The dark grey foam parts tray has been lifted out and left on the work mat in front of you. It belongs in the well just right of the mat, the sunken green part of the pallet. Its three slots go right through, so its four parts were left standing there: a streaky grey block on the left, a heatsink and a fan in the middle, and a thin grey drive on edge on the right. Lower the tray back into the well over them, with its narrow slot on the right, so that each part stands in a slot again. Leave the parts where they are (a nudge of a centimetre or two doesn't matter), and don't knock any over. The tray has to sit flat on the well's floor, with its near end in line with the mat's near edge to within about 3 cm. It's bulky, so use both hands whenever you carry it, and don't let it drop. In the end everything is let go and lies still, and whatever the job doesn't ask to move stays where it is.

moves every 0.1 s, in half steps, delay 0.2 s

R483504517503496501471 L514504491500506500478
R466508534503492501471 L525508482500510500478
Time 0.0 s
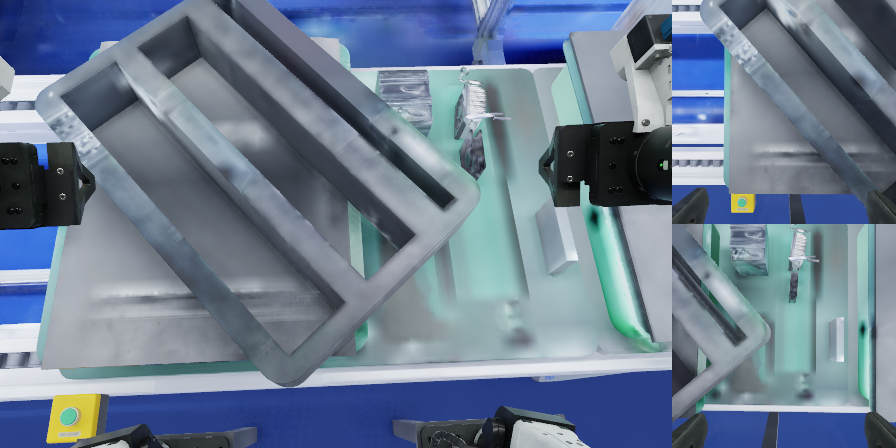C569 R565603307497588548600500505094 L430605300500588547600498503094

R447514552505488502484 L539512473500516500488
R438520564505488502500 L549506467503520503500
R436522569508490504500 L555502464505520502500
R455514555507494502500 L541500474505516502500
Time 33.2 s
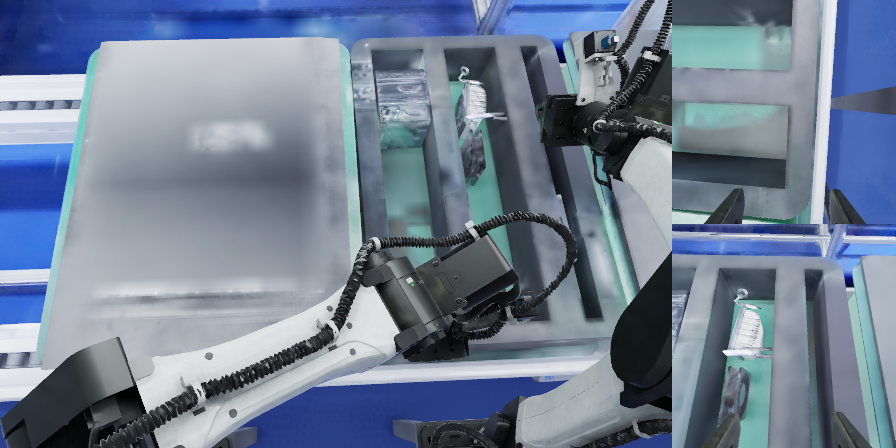C569 R588651358496569572600499505055 L537658277540591509509506401051

R502504495494502502500 L481492484491504505500
L487490488493504503500
R503498503 L493490492
R503498503 L498492494
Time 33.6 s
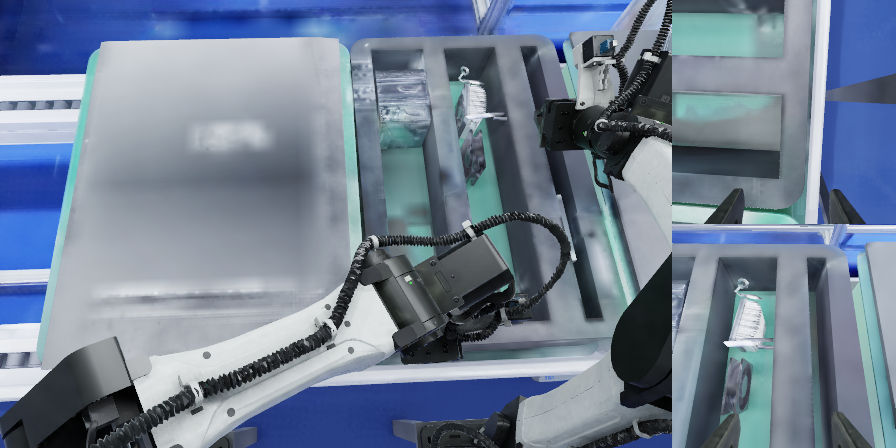C569 R588653356496572570600501505055 L535658276537593506507503400051

hold
hold
R501504502
R501504502
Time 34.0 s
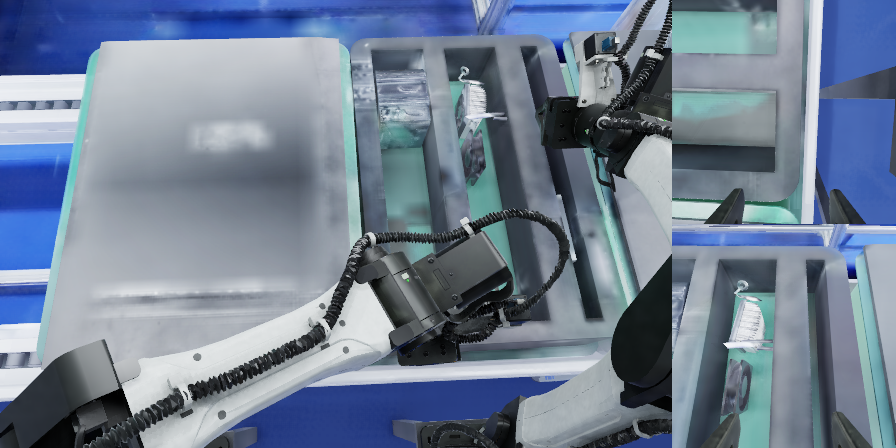C569 R588652357496571570600501505055 L534657275536593504506501400051

R501504502
R501504502
R501504502
R501504502
R501504502
R501504502
R500504500
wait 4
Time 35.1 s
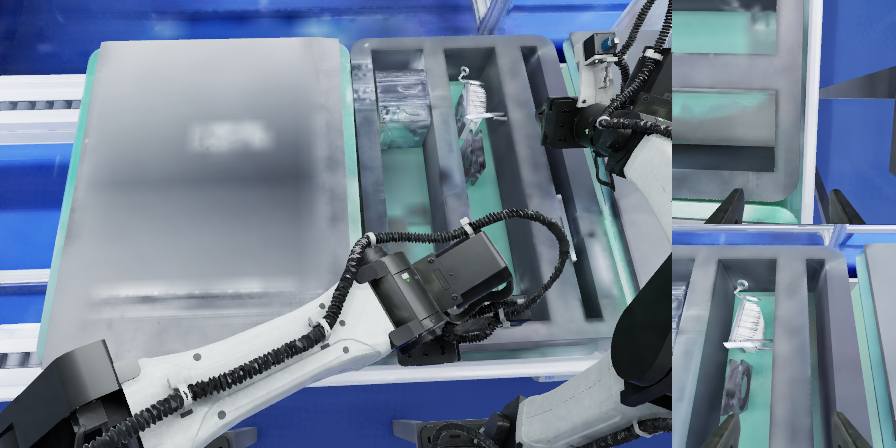C569 R588652357496572570600501505055 L534657275536593504506501400051

hold
hold
hold
hold
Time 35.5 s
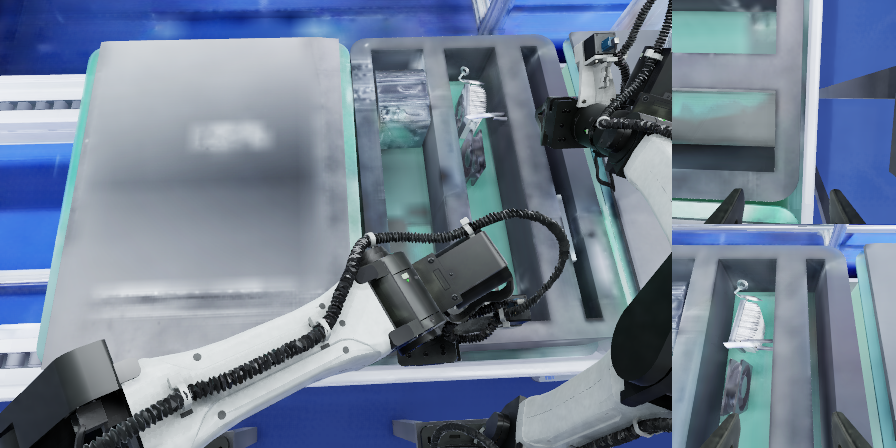C569 R588652357496572570600501505055 L534657275536593504506501400051

hold
hold
hold
hold
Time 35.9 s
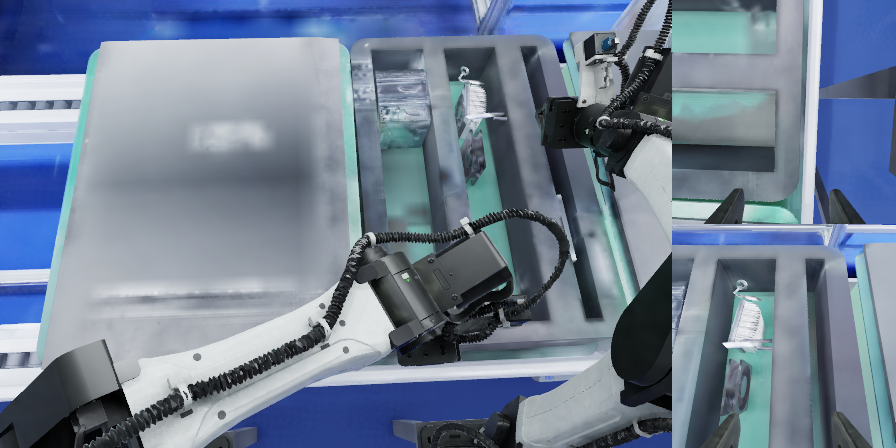C569 R588652357496572570600501505055 L534657275536593504506501400051

hold
hold
hold
hold
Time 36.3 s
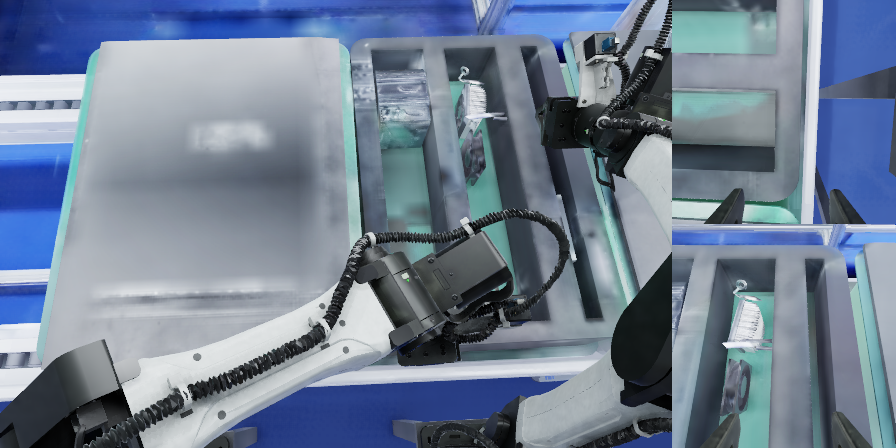C569 R588652357496572570600501505055 L534657275536593504506501400051

done
